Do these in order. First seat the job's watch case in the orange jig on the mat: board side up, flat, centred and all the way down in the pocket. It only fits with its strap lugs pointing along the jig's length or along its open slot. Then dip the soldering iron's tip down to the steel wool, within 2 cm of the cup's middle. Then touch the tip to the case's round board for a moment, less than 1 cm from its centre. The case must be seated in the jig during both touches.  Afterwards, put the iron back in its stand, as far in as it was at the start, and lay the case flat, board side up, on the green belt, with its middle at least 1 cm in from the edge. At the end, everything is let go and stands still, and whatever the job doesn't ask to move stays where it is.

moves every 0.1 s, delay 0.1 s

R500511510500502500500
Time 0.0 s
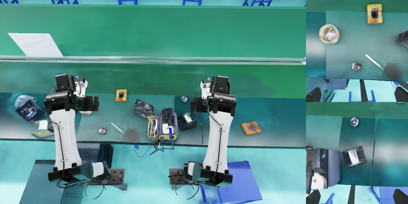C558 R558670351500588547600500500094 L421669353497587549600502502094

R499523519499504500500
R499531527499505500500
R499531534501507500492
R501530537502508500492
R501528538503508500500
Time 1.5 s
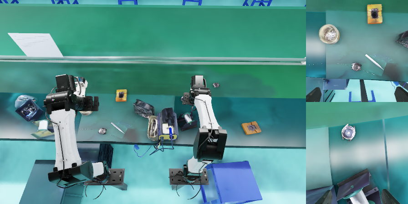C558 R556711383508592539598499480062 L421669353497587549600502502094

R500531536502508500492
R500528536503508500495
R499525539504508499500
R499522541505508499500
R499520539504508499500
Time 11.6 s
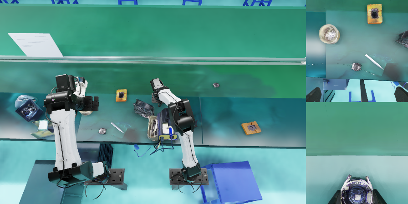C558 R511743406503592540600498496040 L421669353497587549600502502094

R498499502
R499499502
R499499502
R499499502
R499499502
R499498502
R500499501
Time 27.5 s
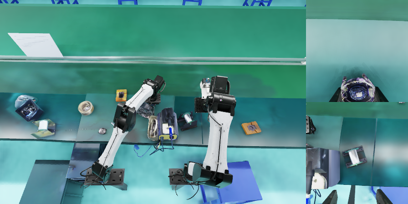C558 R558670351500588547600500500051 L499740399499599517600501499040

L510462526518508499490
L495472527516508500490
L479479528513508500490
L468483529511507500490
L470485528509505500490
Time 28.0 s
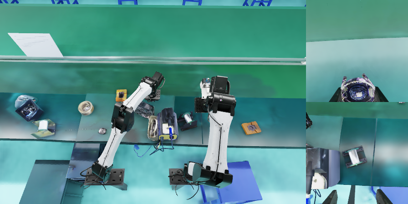C558 R558670351500588547600500500051 L493734406501596528600502492040

L469488525507505499490
L471489521505505499490
L468490517504505499490
L475489515504505498490
L472490513502504498490
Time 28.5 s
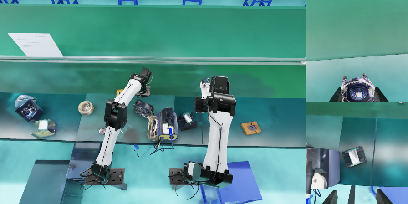C558 R558670351500588547600500500051 L478734412500596529600502490040

L471491512501504498490
L466492511499504499490
L472493509499504499490
L470495507498504499490
L470502504496505500490
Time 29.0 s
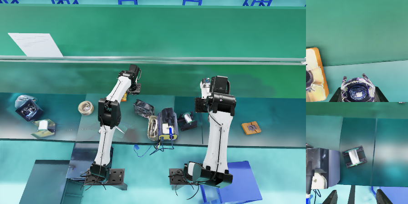C558 R558670351500588547600500500051 L464731416501596528599502490040

L467508502493505500490
L471510502494505500490
L474516500493504501490
L480520496492504501490
L485518498493504500490
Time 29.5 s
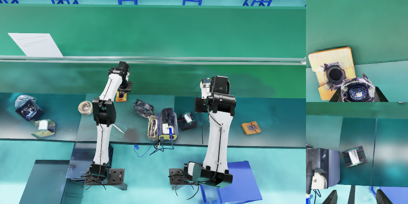C558 R558670351500588547600500500051 L451731417500597523599502488040

L487516499494504500490
L488515499495503499490
L491514499496503499490
L493514498496503499490
L495514500496502499490
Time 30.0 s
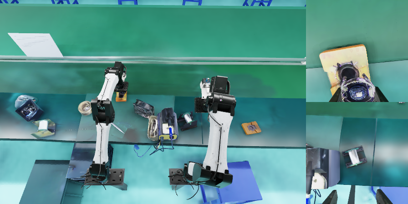C558 R558670351500588547600500500051 L445733416501598519599502487040

L495515501497502499490
L495515501497502499490
L495514499497502499490
L498514499497502499490
L501513499497501499490
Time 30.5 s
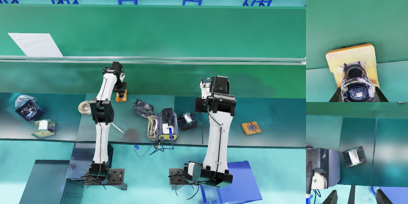C558 R558670351500588547600500500051 L443733417501598517599502486040

L503513500
L503512500
L503511500
L503510500
L502506500
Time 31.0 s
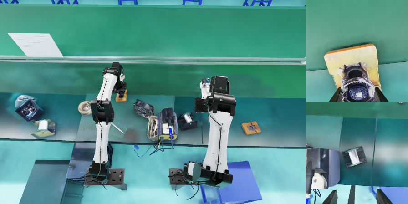C558 R558670351500588547600500500051 L443736416501599515599501486040

L501502501
hold
L501498501
hold
hold
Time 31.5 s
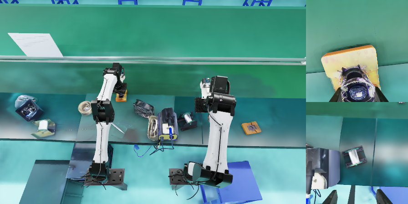C558 R558670351500588547600500500051 L443736417502599515599500485040

hold
L499503500
L497505501
L496508502
L495509502
L495511502
L496512501
L496510501
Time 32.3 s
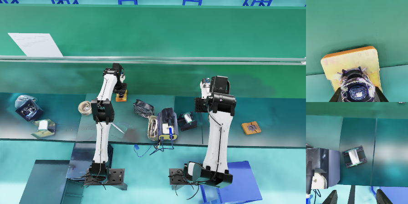C558 R558670351500588547600500500051 L443738417502599515599500485040

L497508501
L497504502
L497503501
L497503500
L497503500
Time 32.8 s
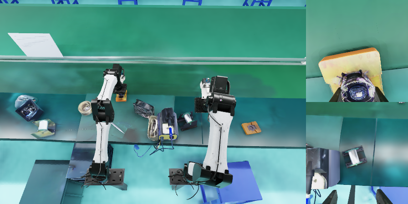C558 R558670351500588547600500500051 L443740417502599514599500485040

L497500501
L498498502
L499498501
hold
L501497500
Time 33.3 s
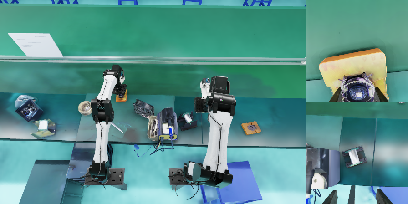C558 R558670351500588547600500500051 L442741417502599514599500485040

L501496500
L501497500
L501497500
L501497500
L501497500501501500514
L501496501501501500511
L501496501501500500508
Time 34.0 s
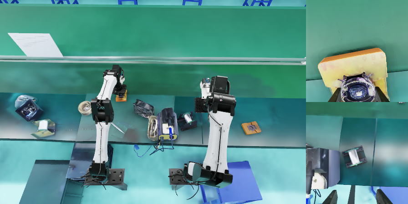C558 R558670351500588547600500500051 L442742416502599514599500485051

L501495502
L501495502
L501494502
L501490503503500500500
L500485504504500500500
L500478505505500500500
L500475504505500500500
L500470499506500500500
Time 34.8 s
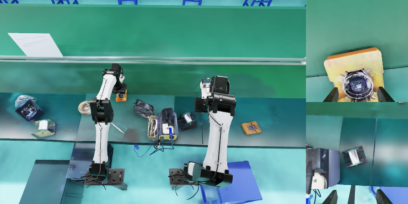C558 R558670351500588547600500500051 L442735418502598519599501485051

L499464493507500500500
L503463485506499500500
L507466485506499499500
L513474479504498499500
L519481471502497498500
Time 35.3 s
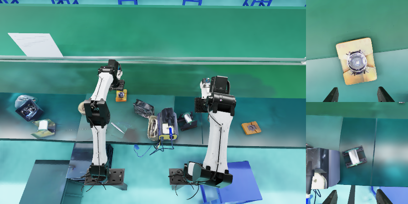C558 R558670351500588547600500500051 L442720413503596527599501485051

L523485466502497497504
L524483468503496496500
L523482471505495496500
L516490484504495497500
L517494482503495496500
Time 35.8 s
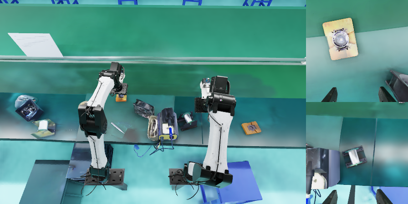C558 R558670351500588547600500500051 L451711398505595530599499487054

L518496479503495495500
L521495469502495495500
L518493479503496495500
L520491481504495494500
L522496479504495494500
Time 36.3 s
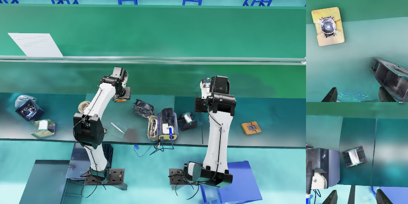C558 R558670351500588547600500500051 L458706389509593535599494489054

L525499470503495493500
L521499479503496495500
L522497482504495494500
L524499482504494493500
L527502473503494492500
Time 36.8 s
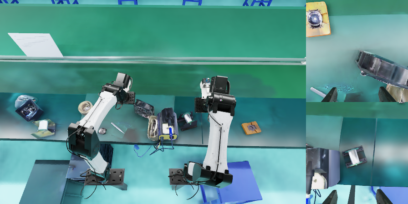C558 R558670351500588547600500500051 L468703376516590540599486491054

L522501481503495494500
L522499484504494494500
L524500484504493494500
L529503477503493494500
L522503484502494496500
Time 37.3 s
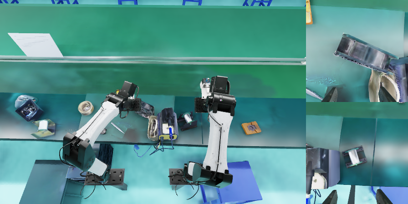C558 R558670351500588547600500500051 L479701366523587543597479492054

L521501487503492496500
L522502486502491497500
L527502479502491498500
L520502485501493498500
L518502486501492499500
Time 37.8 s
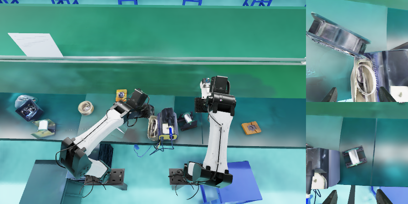C558 R558670351500588547600500500051 L491698356527585546596473492054

L519502485500491500500
L526500479500491501500
L519501485500492501500
L518499488499491502500
L519501486498490504500
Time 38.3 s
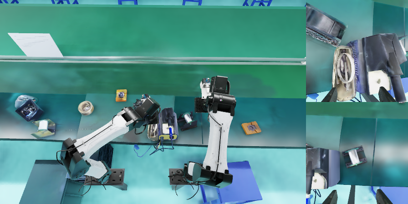C558 R558670351500588547600500500051 L500695349528583548595470497054

L526500480497491504500
L518504485498492504500
L514505486497491506500
L516505484497491507500
L519504484498492507500
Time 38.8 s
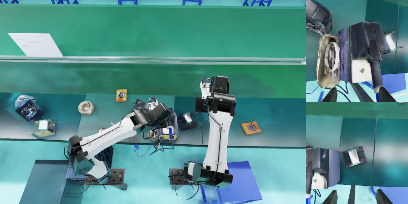C558 R558670351500588547600500500051 L513691339526585546595470501054

L523509481497492507500
L521513484496491509500
L515514491497492508500
L506524502499493508500
L497530511500494507500
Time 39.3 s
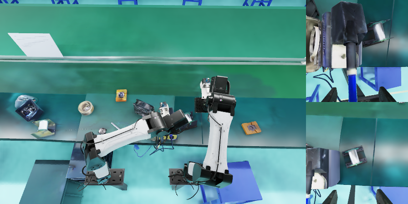C558 R558670351500588547600500500051 L522691333523587543596472505054

L498533516501495507500
L499531515501496506500
L501529515501497505496
L502526513502497505500
L502526513502498505500
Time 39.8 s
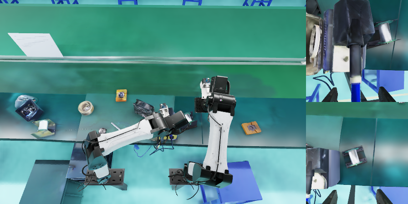C558 R558670351500588547600500500051 L522696335521588543596473508051

L501526513501498505500
L500526513501498506500
L500526513501498506500
L501526511501499506500
L499526510501499506500
